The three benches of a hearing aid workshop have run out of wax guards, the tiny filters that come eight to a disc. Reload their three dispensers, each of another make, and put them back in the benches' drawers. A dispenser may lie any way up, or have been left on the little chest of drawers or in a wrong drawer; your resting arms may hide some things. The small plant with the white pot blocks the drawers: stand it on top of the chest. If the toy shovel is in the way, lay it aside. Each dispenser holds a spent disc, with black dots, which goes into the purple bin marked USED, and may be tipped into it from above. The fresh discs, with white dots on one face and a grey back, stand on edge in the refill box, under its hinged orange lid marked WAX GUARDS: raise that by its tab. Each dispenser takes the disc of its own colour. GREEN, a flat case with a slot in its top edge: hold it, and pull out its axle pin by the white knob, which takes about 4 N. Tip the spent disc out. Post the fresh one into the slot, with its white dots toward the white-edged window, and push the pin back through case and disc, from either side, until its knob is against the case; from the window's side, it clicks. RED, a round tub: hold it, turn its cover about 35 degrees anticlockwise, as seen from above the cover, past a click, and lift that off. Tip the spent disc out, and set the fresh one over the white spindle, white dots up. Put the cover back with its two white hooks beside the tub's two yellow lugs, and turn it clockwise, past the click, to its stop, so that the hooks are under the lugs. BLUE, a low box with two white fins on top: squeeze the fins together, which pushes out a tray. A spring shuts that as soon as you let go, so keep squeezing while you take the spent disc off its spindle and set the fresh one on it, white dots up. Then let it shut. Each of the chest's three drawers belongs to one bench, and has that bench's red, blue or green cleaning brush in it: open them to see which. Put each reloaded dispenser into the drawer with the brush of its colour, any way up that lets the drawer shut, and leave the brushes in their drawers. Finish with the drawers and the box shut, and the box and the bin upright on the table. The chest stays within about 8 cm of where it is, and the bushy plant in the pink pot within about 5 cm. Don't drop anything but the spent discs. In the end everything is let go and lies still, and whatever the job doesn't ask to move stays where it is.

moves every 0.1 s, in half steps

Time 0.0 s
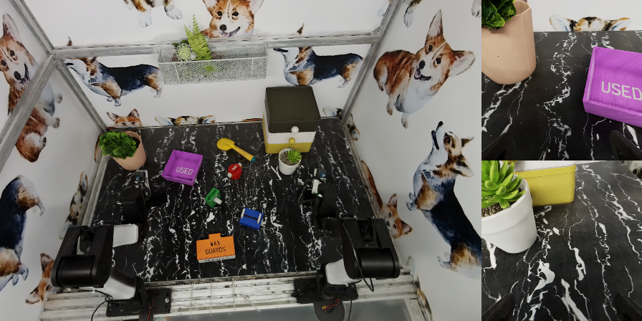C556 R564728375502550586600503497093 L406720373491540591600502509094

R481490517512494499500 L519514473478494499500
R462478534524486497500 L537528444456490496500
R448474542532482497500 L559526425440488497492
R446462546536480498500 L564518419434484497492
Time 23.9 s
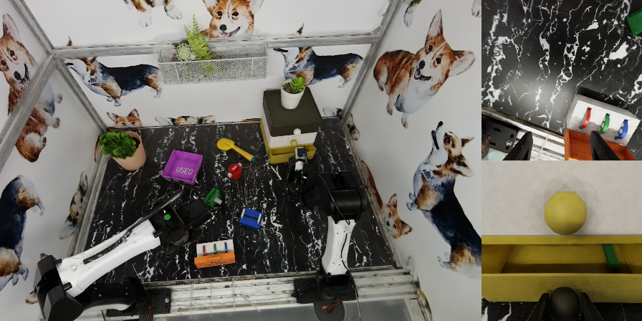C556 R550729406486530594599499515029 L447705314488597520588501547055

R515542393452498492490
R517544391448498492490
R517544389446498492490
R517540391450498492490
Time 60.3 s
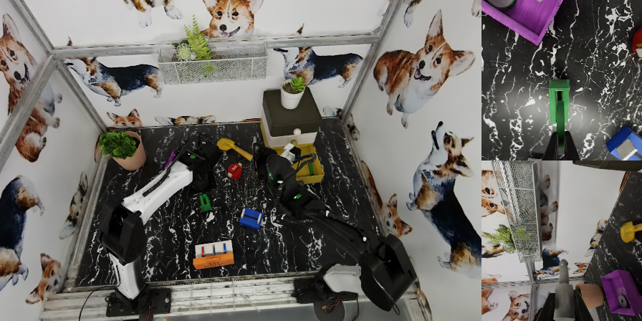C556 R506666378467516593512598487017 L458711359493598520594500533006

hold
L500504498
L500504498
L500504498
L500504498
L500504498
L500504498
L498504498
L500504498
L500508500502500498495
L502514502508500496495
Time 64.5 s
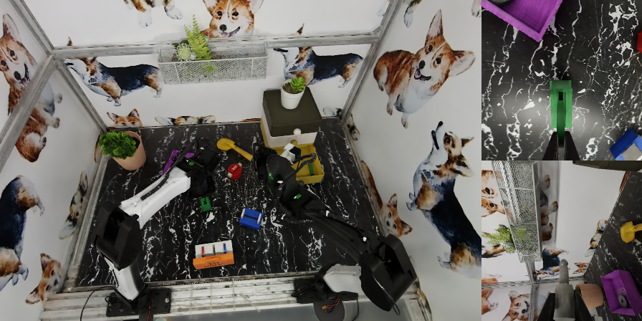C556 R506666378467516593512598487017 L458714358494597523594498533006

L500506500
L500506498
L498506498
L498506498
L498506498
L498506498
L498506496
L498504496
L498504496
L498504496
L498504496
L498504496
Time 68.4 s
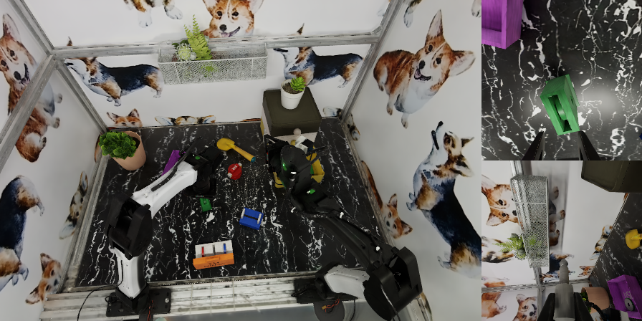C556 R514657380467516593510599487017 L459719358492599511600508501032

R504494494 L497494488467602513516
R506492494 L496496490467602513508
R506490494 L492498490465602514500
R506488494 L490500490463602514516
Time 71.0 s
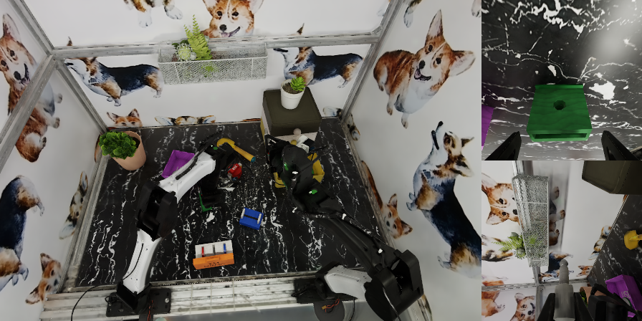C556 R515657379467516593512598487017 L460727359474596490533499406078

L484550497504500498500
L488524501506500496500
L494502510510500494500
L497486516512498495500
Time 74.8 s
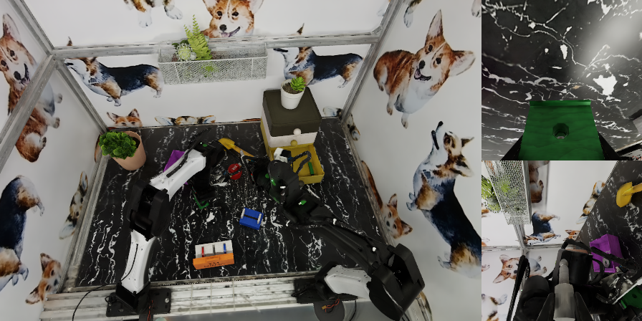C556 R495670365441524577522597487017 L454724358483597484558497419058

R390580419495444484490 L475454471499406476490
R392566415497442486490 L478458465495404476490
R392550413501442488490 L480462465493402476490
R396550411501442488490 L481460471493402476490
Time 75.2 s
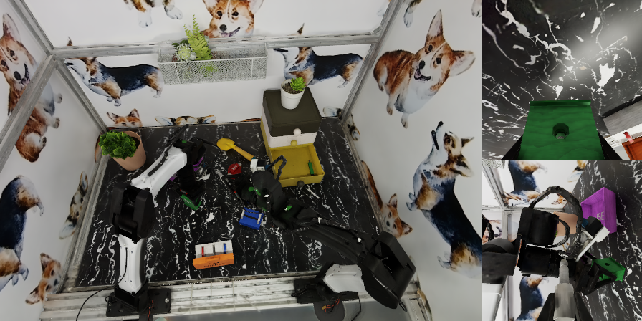C556 R478680352424531556532594491017 L447720353499597475588489454058

R396554411501442488490 L483458475493402476490
R398556411499442488490 L485458475491402476490
R398552413498442490490 L487458475489402475490
R398546417500446490490 L487458475487402477490
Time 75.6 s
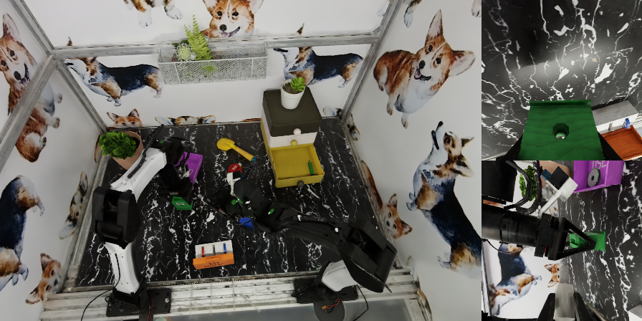C556 R463692339414540532541591496017 L440716349518595473598481500058

R397546419500448492490 L487458477487404477490
R415538436500458494490 L487460475483406477490
R434530451500468496490 L487460477483406475490
R461514472502480498490 L489460477479406475490
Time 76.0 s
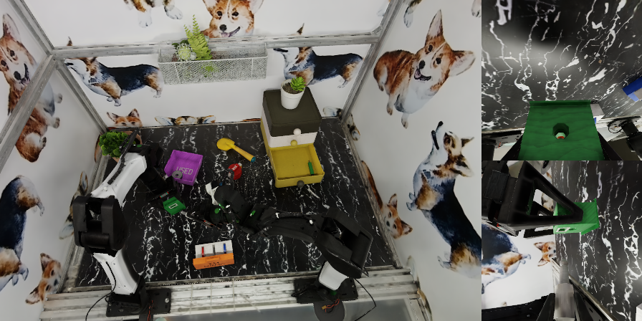C556 R451699330411544514545589502017 L434713345536590477586477546058

R477502483504486500490 L489460477479408473490
R486498489504490500490 L489460477479412473490
R490500490504492500490 L487460475477414473490
R490500494504494500490 L489466479483430475490
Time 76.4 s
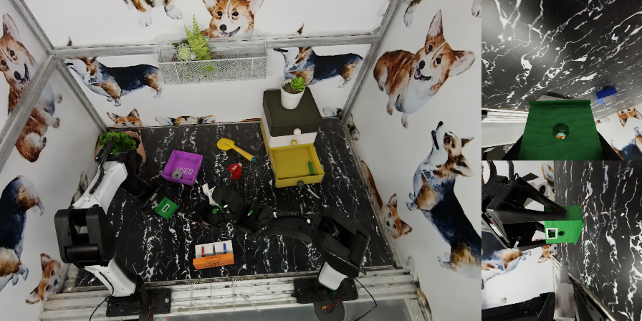C556 R450698329411544512544590503017 L430710340551585484560479577058

R490500494 L493470482487444479490
R480504499 L503478488495464484490
R472510505 L510482494499478488490
R466518506 L514484499502488490490
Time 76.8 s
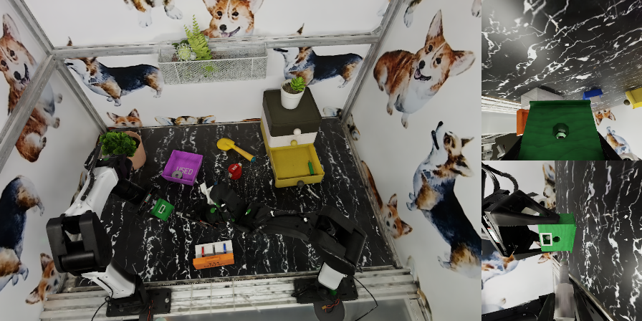C556 R447699330411544511544589504017 L428708338558581490541482590058

R466520506 L512484499504492490490
R474512503 L512486499504494492490
R482502499 L512486499506494492490
R490496498 L508488498504496494490
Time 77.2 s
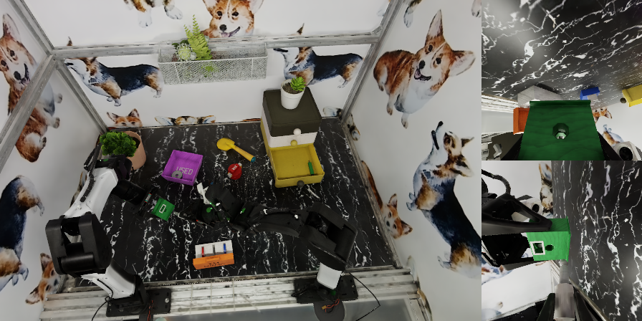C556 R445702331411545511545589504017 L429707338559580492538481590058

R492496496 L506490498504496496490
R492496496 L504496500
R492498496
R494500498
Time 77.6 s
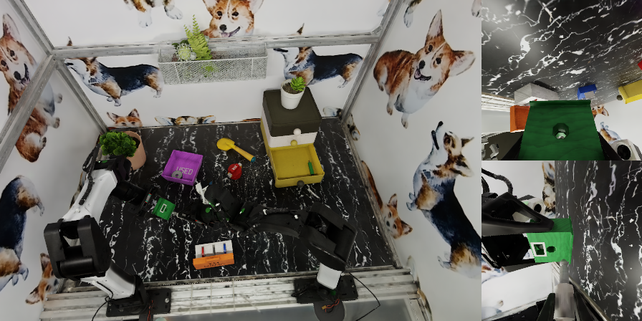C556 R444701331411544511544590505017 L430706338561579494537479591058

hold
R500504500
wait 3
R498494500 L506498496500504500490
R496488500500500502490 L512494493502508500490
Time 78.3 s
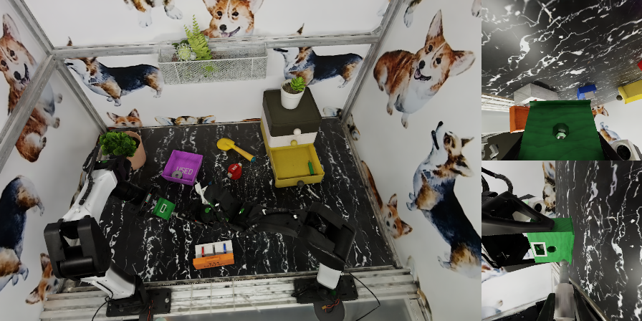C556 R443701331410543510544590506017 L430706338561579494537479591058

R494484500 L512494493502506500490
R494484500500500502490 L510494494
R496488498 L506496494
R500496498 L504500496
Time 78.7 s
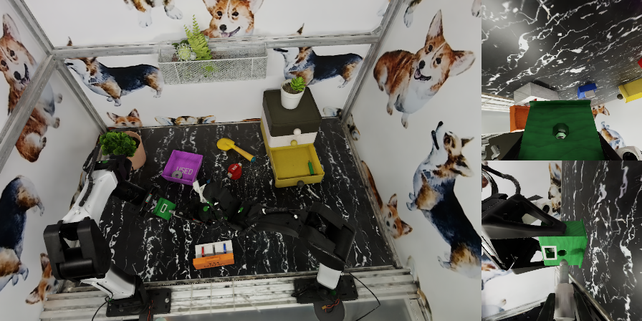C556 R442698331409541511542591507017 L430705338561579494537478590058

L504500496
R504502498 L504500496
R504502498 L504500496
R504502498 L504500498
R504502498
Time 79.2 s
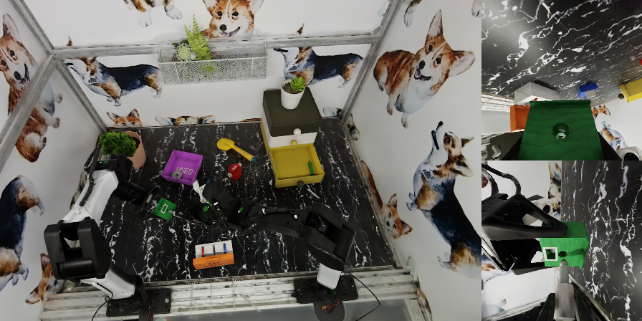C556 R442698331410541510542590507017 L431705337561579494538478590058

hold
hold
hold
hold
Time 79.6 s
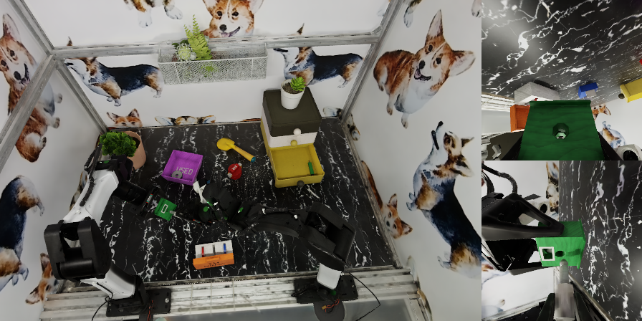C556 R442699331410542510543590507017 L431705337561579494538478590058

R500496500
R500496500
R498492500502500502490 L502498498500502500490
R498490502 L506496496502504500490
R498490502 L506496496
R498490502 L504496496
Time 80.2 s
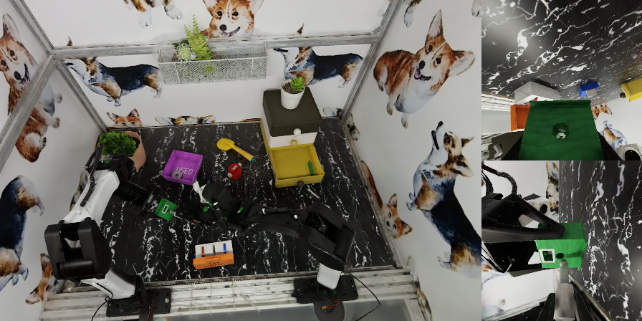C556 R442699331410542510543590506017 L432705337561579493539478589058

R498490502
R498492502
R498492500
R500494500
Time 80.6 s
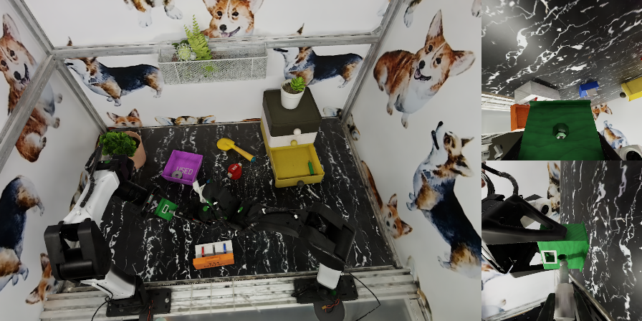C556 R442698331410542510543590507017 L432705337560579493539477589058

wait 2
L506498496
L512494497
L518492495498500498490
L520490495496496498490
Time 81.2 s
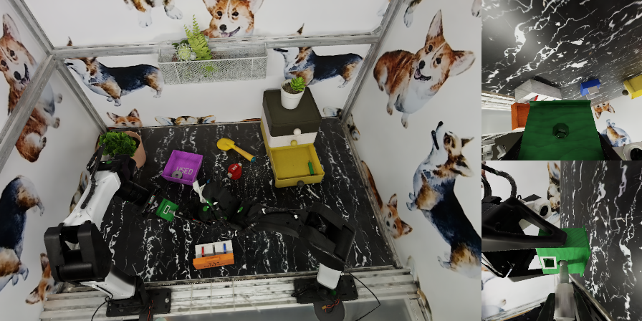C556 R442698331410542510543590507017 L434704336560579493541477588058

L518492493494490496490
L519492489492486496490
L521492489494488498490
L522492493496490498490
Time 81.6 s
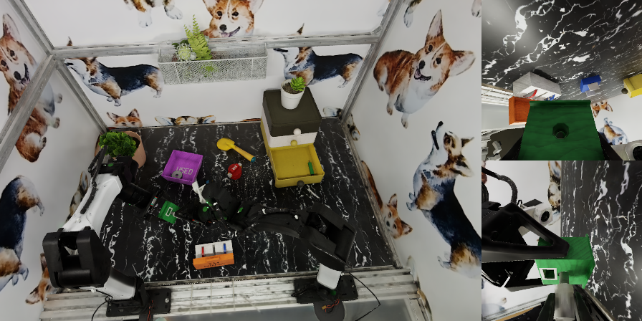C556 R442698330410542509542590507017 L436703334561579493539478590058

R502500504 L524492495498494498490
R502500504 L522492495498496498490
R500500504 L518494497
R500500504 L514496499
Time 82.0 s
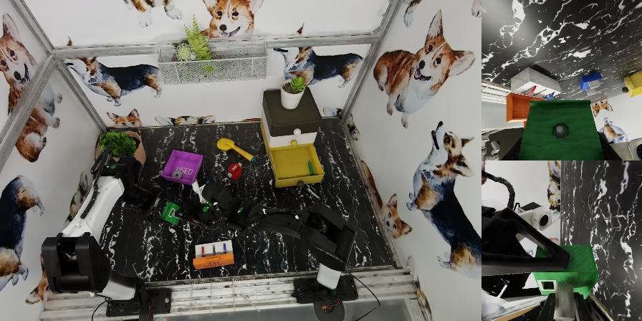C556 R442697330410542509543590507017 L439702332561579493538478590058

R500500504 L508498500
R500500504 L508498502
L506498502
L506500502
L506500502
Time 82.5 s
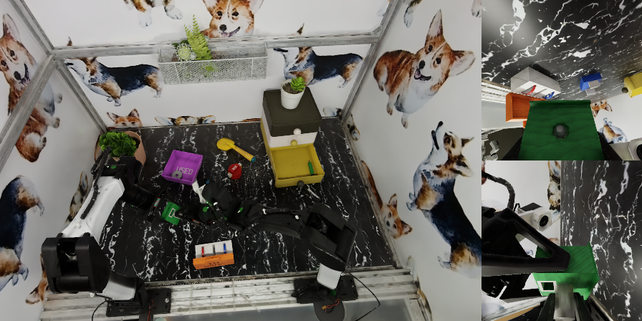C556 R442697330410542509543590507017 L439702332561579493538479590058

L506500502
L506498502
L506498500
L506498500
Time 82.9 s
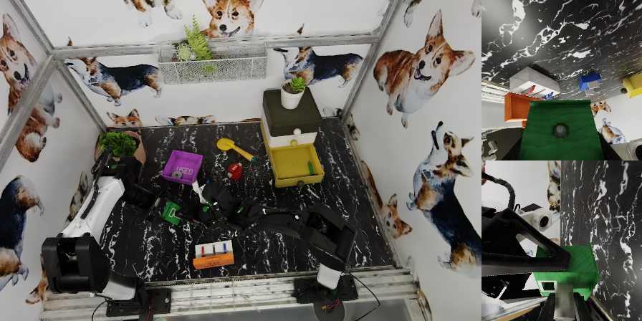C556 R442697330410542510543590507017 L439702332561579493537479591058

L506498500
L504498500
L504498498
L504498498
L504498498
L504498498
L504498498
L504498498
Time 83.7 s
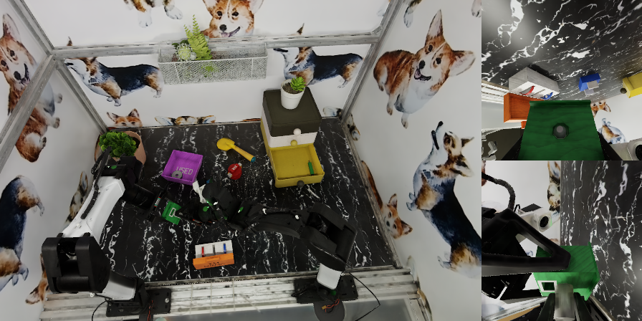C556 R442697330410542510543590507017 L439702333561579494537479591058

R498502498500498502516 L504498498
R500506496500496500516 L504498498
R518504491498496498512
R543510486494496492500 L490504500
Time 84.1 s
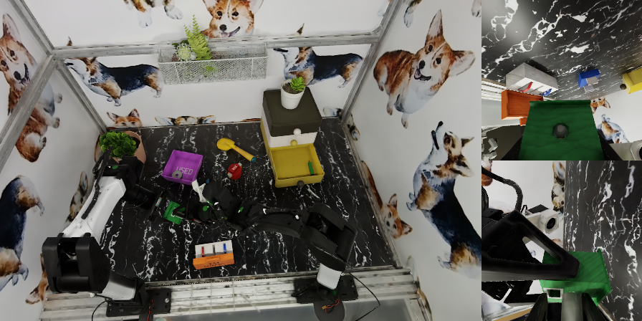C556 R442696331409540510541591509032 L441701332564577493537478590058

R571500479493496488500 L486508507502496508490
R593490478489496485500 L477516519503490516490
R603466483491496486500 L490540538501492530490
R603454487489496485500 L506564554498494544490
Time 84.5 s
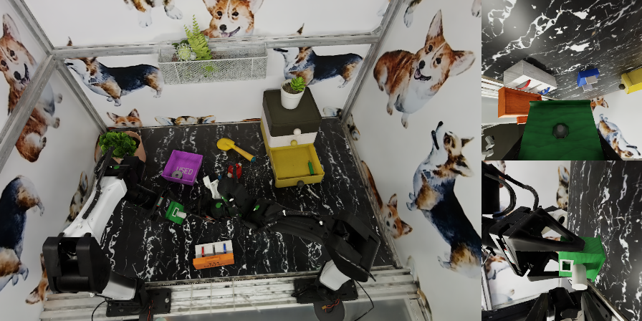C556 R454686331408537511539592510032 L443702332563577491536481591058

R593458488489496485500 L525584567497494558490
R585468486489496485500 L530590581501490566490
R567476489489496487500 L538580594511490567490
R552476490490498490500 L545570604519490563490
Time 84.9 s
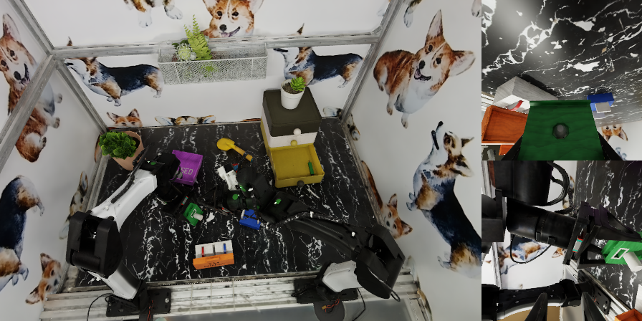C556 R465676332408536513538592511032 L455714337543589482544496590058

R535490490488496491500 L540568598522492551490
R521506485488496489500 L532568588522494539490
R515518485488496489500 L505570566519492531490
R511522484488496489500 L486568553515492525490
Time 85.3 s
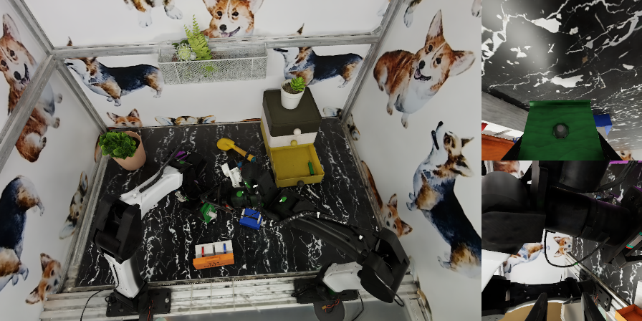C556 R467673333408536513538592511032 L464723343531593483547501588058

R511518486488496489500 L474558543513492521490
R511518486488496489500 L469554531511494519490
R509516488490498492500 L469542527509494518490
R508512492492498494500 L473532531511494517490
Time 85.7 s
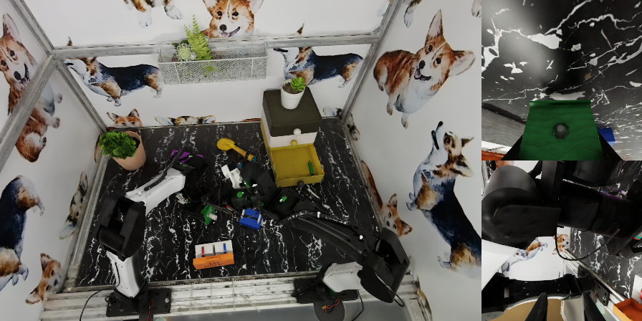C556 R468675331409539510540591509032 L463728343529594483546502589058

R506510494496500496500 L474524535513494517490
R504504496 L475522533511496517490
L473522531511496517490
L473520529511496517490
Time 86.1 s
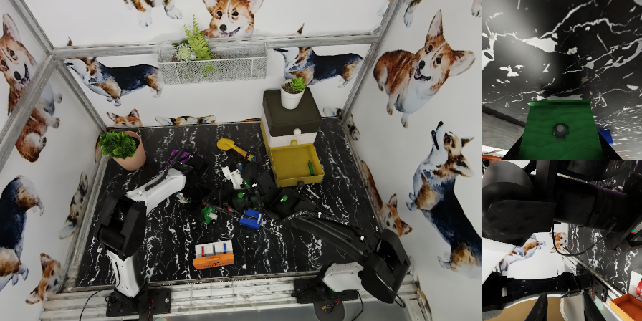C556 R468675331409540510541591507032 L463729344528595484545501589058

L475516527509496514490
L477512521507496512490
L483508515506498508490
L490502510504498506490
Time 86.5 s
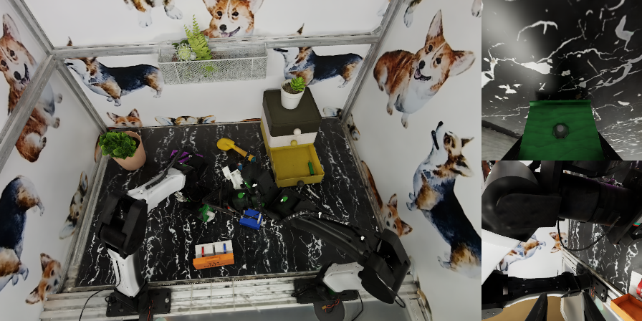C556 R468675331409540510541591507032 L460731347524596488544501590058

L496498504
hold
hold
hold
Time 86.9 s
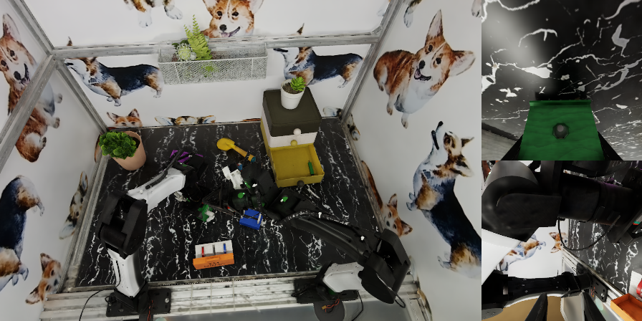C556 R468675331409540510541591507032 L460731347522597488543501590058

L502498498
L502496500
L502498500
L502498498
L502498500
L502498500
hold
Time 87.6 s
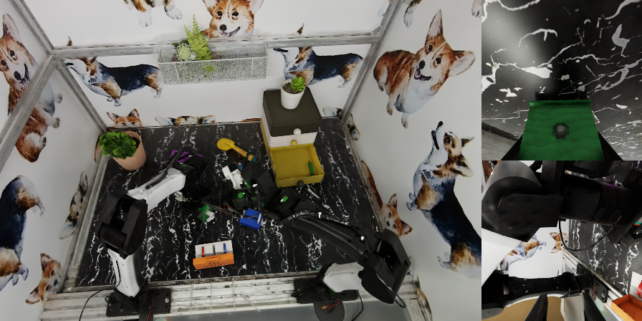C556 R468675331409540510541591508032 L460731347522597488543501590058

L498498492496502500530
L493498482494504502530
R502508498502496496500 L486462489496502502520
R504514494508492492500 L480426499500502500500
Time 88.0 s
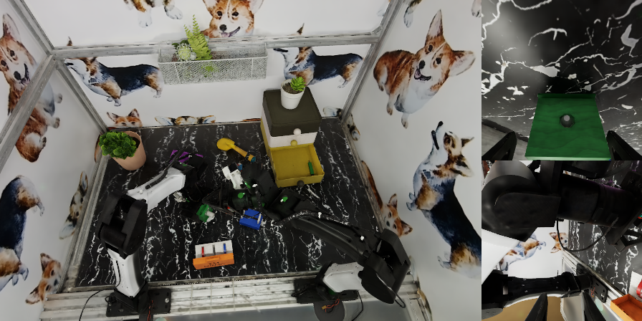C556 R468675331409540510541591508032 L459730346521597486543503590086

R502554506517484477509 L474408503
R497592518526478461509 L468406499504506498500
R493610526538470450508 L443422473500510500500
R491606528548462446500 L422436456494514502500
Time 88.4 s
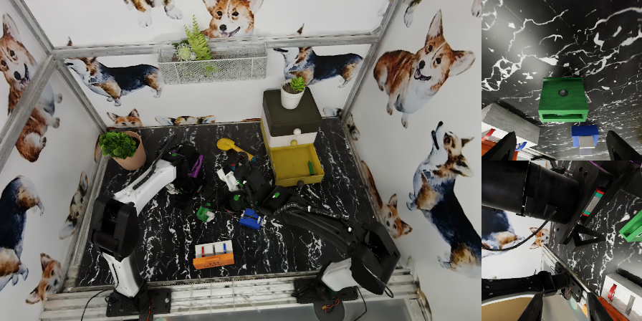C556 R467687333416553506553581524042 L453718348522597488543501591086

R495586528558456449513 L402438450492514502500
R497574528564452451512 L392434449494514502500
R498578534564452449507 L392432455498510500500
R499588532563452445500 L396428461502508498500
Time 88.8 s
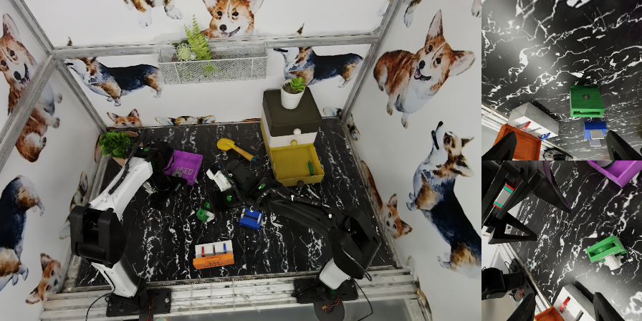C556 R466698339428568510560556557054 L436709344523596486542503591086

R494592534561452443512 L415436474504506498500
R494592534561452443512 L437446483506506500500
R493590532554456446514 L467466484504508500500
R491588528550458448508 L485480485504508500500
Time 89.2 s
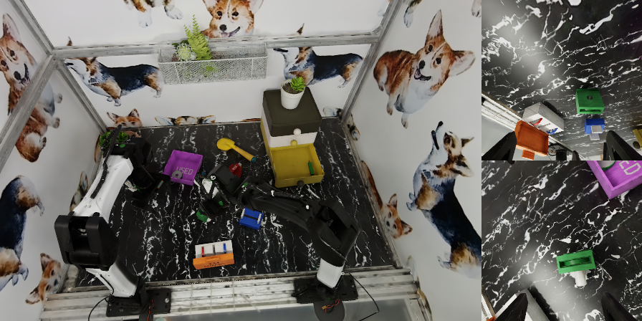C556 R465711343443581517554521581071 L427703343524596488540501591086

R491578518538466456508 L495486486502508500500
R494568510528472463500 L496486490504506502500
R498546504515482475500 L496486492504506502500
R502528504507490482500 L496486492504506502500
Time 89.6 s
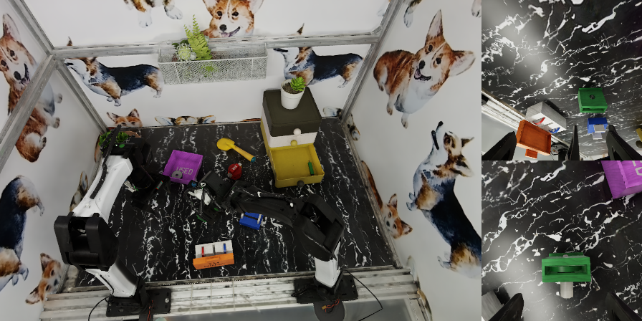C556 R464719345452585522545503589077 L427702342524596487541502591086

R500516502503496488500 L496488494504504500500
R500514500500498492500 L498492496
R500516496496498492500
R500518494496498492500
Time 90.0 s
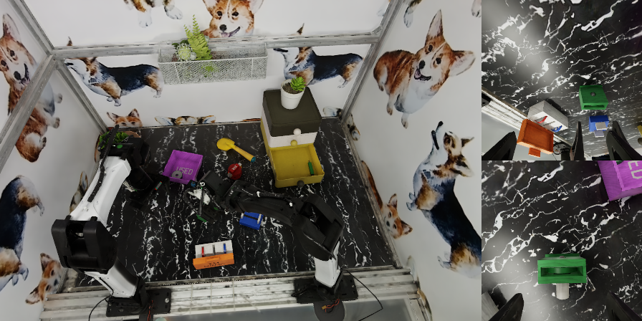C556 R464719346454586523544499590077 L426700341524596488543500590086

R500516494496498494500
R502512494496498496500
R502506496
hold
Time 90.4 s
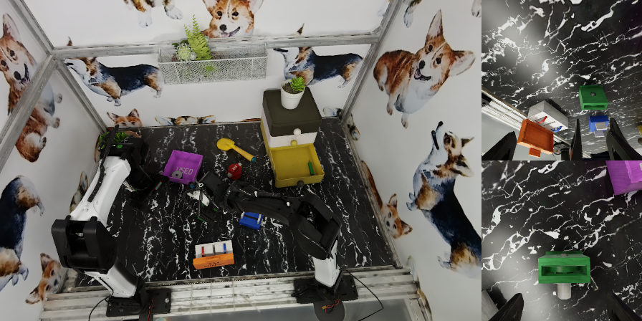C556 R464721345456587522543499590077 L426700341524596488543500590086

hold
hold
hold
R488508507502500502500
R475518515506498506500
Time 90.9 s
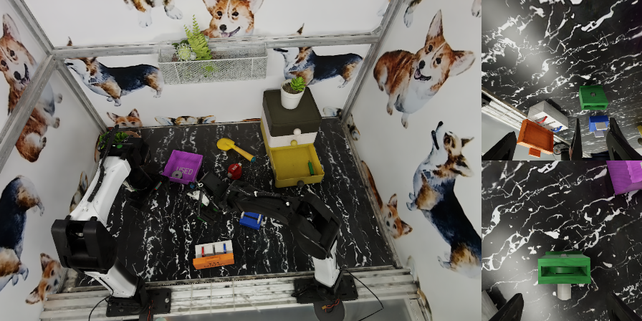C556 R463722345456587522543499590077 L426700341524596488543500590086

R469532517506498506500
R467540517506498506500
R471540513504498504500
R476540509502498502500
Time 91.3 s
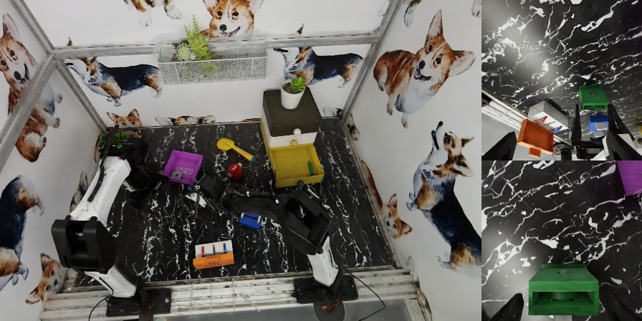C556 R460729347456587521542499591077 L426700341524596488543500590086

R482522505
R486504505
R488490505504500506500
R488488505504500506500
